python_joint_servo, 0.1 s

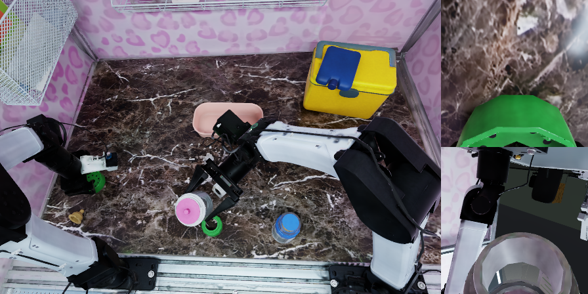R joints 47 116 75 -35 -80 95, 139 89 151, -69 70 -17, -68 -72 -15, 66. L joints 30 98 54 -46 0 100, 237 439 21, -1 0 -100, -94 -35 1, 68. Camera -4 -8 699, 46 9 -88, 4 -100 -8
right.servo_j([0.826, 2.021, 1.303, -0.609, -1.391, 1.652])
right.gripper.move(0.066)
left.servo_j([0.522, 1.709, 0.941, -0.797, 0.001, 1.742])
left.gripper.move(0.068)

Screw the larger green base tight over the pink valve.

right.gripper.move(0.024)
left.servo_j([0.522, 1.659, 1.003, -0.914, 0.001, 1.738])
left.gripper.move(0.027)
